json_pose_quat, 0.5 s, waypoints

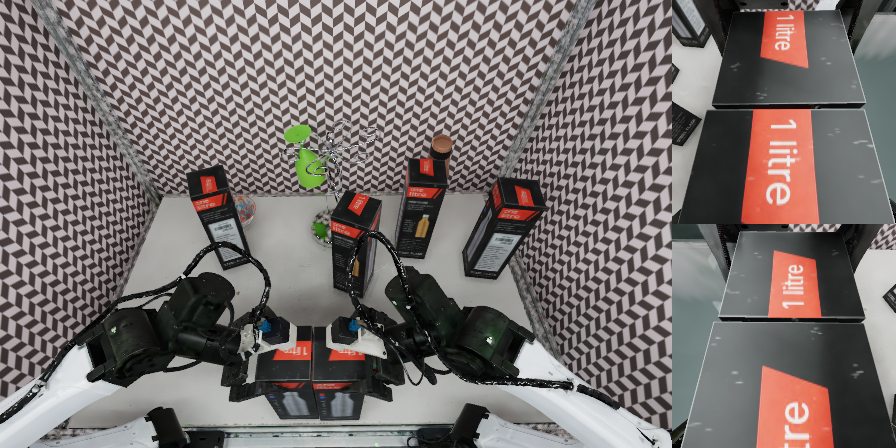R 97 -53 281, 0 77 -63, 100 0 0, 93. L 99 55 281, 1 -77 -64, -100 -1 -1, 94. Camera -102 -38 888, 63 0 -78, -1 -100 -1
{"right": {"position": [0.097, -0.053, 0.281], "rotation": [0.304, -0.639, -0.639, -0.301], "gripper": 0.093}, "left": {"position": [0.099, 0.055, 0.281], "rotation": [0.296, 0.642, -0.639, 0.303], "gripper": 0.094}}

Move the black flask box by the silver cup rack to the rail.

{"right": {"position": [0.090, -0.077, 0.332], "rotation": [0.307, -0.645, -0.642, -0.280], "gripper": 0.095}, "left": {"position": [0.093, 0.073, 0.318], "rotation": [0.294, 0.646, -0.643, 0.288], "gripper": 0.095}}
